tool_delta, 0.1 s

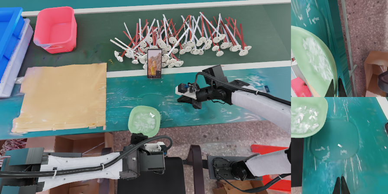R 162 643 242, -71 70 5, 9 2 100, 0. L -22 667 83, 9 80 60, -14 61 -78, 4. Camera 730, 0 93 37, 100 0 0

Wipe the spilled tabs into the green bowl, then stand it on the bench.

R510502500501504498500 L524516496503497500496
